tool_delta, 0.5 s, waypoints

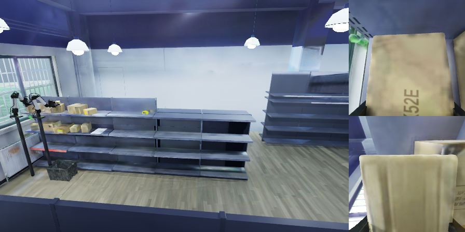R -2404 876 3552, -16 8 98, -1 100 -9, 74. L -3064 993 3732, 7 77 63, 99 0 -10, 81. Camera 1066, 0 30 95, 100 0 0

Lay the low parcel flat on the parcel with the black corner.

R500500501500500500490 L501501502499499500489
